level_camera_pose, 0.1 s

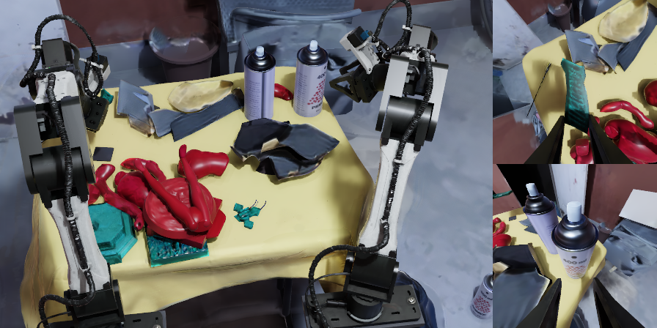R 204 1000 1111, -76 44 48, 55 2 84, 44. L -318 1001 988, 9 85 51, 94 9 -32, 34. Camera 1125, 0 76 65, 100 0 0
R551750528424544548555502584044 L421750497509585551594509468034

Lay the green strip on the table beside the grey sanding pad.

L415758499518587545590503458028
